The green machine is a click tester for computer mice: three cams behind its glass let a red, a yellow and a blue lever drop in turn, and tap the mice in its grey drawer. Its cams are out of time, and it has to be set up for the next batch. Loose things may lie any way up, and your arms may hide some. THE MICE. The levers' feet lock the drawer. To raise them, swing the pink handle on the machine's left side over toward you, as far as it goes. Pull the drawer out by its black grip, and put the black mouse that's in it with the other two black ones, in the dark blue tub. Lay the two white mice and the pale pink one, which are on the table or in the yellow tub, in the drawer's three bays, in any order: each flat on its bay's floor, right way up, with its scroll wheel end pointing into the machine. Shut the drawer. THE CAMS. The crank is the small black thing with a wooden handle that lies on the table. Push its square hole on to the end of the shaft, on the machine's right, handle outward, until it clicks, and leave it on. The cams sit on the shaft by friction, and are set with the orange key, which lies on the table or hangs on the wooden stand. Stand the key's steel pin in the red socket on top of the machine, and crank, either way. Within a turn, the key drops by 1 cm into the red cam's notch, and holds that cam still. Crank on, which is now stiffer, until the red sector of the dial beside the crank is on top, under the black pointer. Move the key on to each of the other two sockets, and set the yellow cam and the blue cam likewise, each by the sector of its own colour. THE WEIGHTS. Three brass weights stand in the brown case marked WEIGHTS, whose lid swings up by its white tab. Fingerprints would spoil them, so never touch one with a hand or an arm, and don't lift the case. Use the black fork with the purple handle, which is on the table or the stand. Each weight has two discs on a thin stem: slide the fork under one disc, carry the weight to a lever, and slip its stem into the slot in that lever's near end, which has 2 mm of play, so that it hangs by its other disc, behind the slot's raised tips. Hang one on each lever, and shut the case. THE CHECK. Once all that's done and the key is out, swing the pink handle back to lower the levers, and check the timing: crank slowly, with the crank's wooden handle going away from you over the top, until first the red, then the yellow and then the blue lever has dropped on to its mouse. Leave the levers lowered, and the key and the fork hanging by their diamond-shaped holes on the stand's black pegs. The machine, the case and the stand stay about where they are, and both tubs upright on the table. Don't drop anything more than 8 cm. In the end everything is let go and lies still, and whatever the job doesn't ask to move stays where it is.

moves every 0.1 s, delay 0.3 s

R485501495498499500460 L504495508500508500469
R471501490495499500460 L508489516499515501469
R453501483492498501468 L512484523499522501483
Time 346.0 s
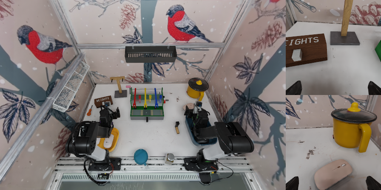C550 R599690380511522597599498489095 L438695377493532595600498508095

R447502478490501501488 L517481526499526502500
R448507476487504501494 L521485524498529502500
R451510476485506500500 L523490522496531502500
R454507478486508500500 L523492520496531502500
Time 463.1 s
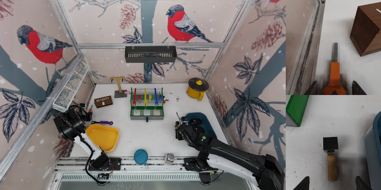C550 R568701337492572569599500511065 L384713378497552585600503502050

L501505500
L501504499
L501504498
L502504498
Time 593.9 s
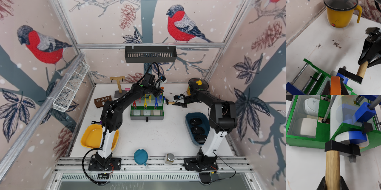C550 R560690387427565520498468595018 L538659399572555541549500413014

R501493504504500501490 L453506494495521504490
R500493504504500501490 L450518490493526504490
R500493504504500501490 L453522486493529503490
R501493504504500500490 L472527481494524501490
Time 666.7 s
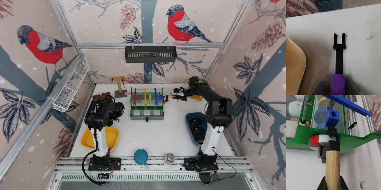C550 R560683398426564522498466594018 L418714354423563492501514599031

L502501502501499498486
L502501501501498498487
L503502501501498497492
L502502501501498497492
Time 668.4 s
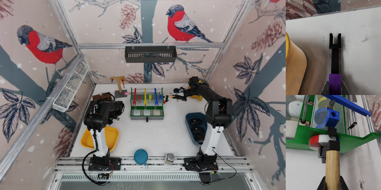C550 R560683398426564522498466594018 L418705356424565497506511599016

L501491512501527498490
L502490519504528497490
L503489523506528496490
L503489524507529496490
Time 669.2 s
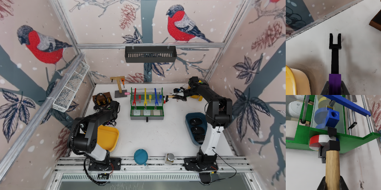C550 R560683398426564522498466594018 L418701356433569529551514585016

L507483528510531495490
L504484534510530495490
L501484540511529496490
L497486546511522497490
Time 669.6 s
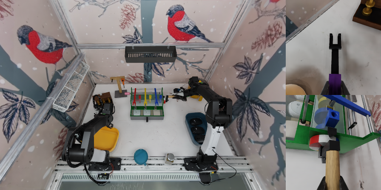C550 R560683398426564522498466594018 L418702358446572544571511569016

L495489547510516498490
L498488540510510498490
L499479534512507499490
L500472528514504499490
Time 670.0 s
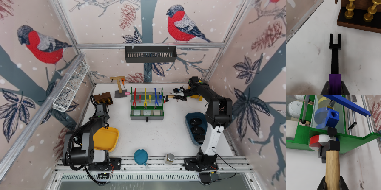C550 R560683398426564522498466594018 L416705365459575552584509553016

L499473524513503499490
L499475523513502499490
L498475522513501499490
L498475522513501499490
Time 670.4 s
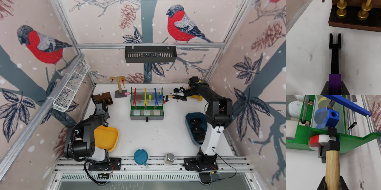C550 R560683398426564522498466594018 L416705367462575554586508550016

L498475521512501499490
L498476520512501499490
L498476520512501499490
L498476520512501499490
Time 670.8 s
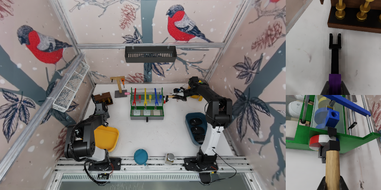C550 R560683398426564522498466594018 L416705368462575555587508549016

L498476520512501500490
L498476520512500500490
L498477519511500500490
L498479516510500500490
L498480515509500499490
L499481514509500499490
L499481514509500499490
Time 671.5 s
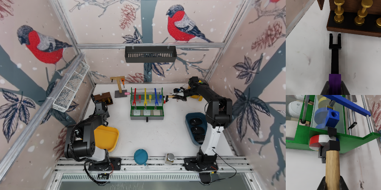C550 R560683398426564522498466594018 L416704369462573557587506549016

L499482514509500500490
L499482514509500500490
L499482514509500500490
L499482513509500500490
L499482513508500500490
L499484512508500499490
L499485511507500499490
L499486510507500499490
L499486509506500499490
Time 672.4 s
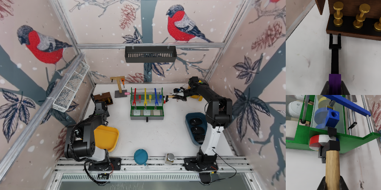C550 R560683398426564522498466594018 L416703370462572558587505549016

L499486509506500499490
L499486509506500500490
L499487509506500500490
L499487508506500500490
L499487508506500500490
L499487508506500500490
L499487508506500500490
L499487508506500500490
L499488508505500500490
L499490507505500499490
L499493505503500499490
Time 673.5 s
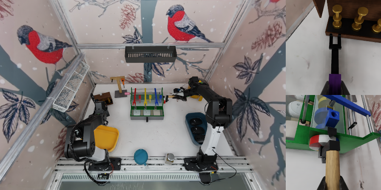C550 R560683398426564522498466594018 L416702371462571560587505549016

L499497502
L500497501
L500497501
L500497501
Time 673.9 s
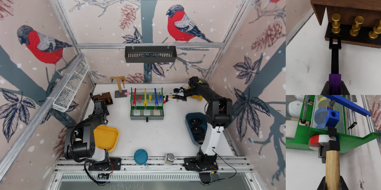C550 R560683398426564522498466594018 L415700372463569562587503549016

L500498501
L500498501
hold
L499500504503499500490
L498501506504498500490
L497503507505497500490
L496507506504496500490
L496512505503495500490
L495515504503495500490
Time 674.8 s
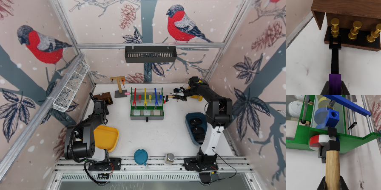C550 R560683398426564522498466594018 L415697375462565566587501550016

L496514501501496500490
L498513497500497500490
L499512495
L499513494498497500490
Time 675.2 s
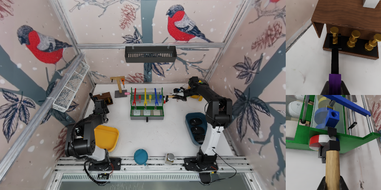C550 R560683398426564522498466594018 L414698377461562568586499551016

L499514493497498500490
L499514493497498500490
L500515493497498500490
L500515493496498500490
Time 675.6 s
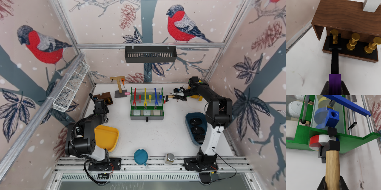C550 R560683398426564522498466594018 L414697378460561569586498552016

L500515493496498500490
L499515493496498499490
L499515493496498499490
L500515493496498499490
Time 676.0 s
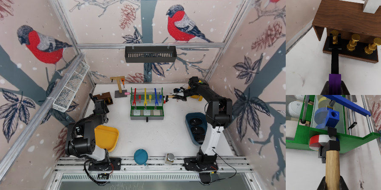C550 R560683398426564522498466594018 L414697378460560569585498552016

L500515493496498499490
L502516494496498500490
L504518495496498501490
L505520495496497502490
L504519494497497501490
L502516493497497501490
L499514493497497500490
L500513493497498500490
L500514493497498500490
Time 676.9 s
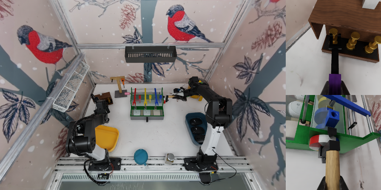C550 R560683398426564522498466594018 L414699378458560568585499553016

L500514493497498500490
L500514493497498500490
L500515493496498500490
L501515493496498500490
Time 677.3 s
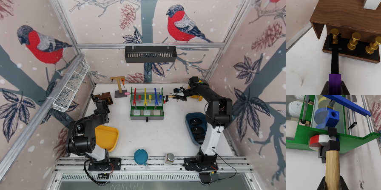C550 R560683398426564522498466594018 L414699378458560568585499553016

L501515492496498500490
L501515492496499500490
L501515493496499499490
L501515493496499499490
L501515493496499499490
L502515493496499499490
L502515493496499499490
L501514493496499500490
L501512494497499500490
L501512494497499500490
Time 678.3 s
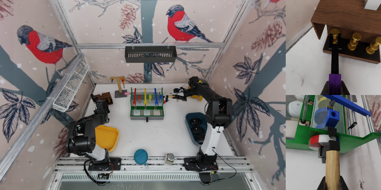C550 R560683398426564522498466594018 L414699378457560568584499554016

L501512494497499500490
L501511495497499500490
L501511495
L501511495
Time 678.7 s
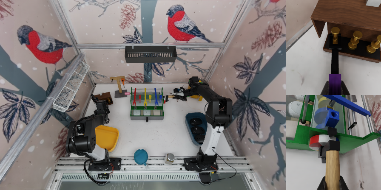C550 R560683398426564522498466594018 L414700378457560567584499554016

L501510495
L501510495
L501510495
L501510495
L501510495
L501509496
L500506497
L500502499
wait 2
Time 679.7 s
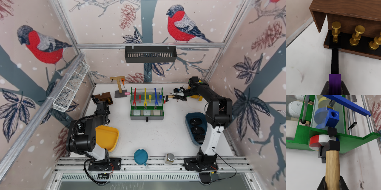C550 R560683398426564522498466594018 L414702377457562566584501554016

hold
L500500502
L500500505
L500500505
L499498505
L499494505
L499493506
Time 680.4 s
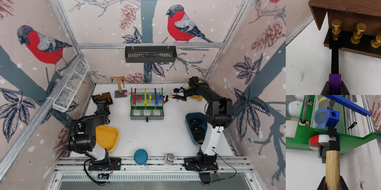C550 R560683398426564522498466594018 L415704376457563565584501554016

L499493506
L499493506
L499493506
L499493506
L499494505
L499495504
L499498502
hold
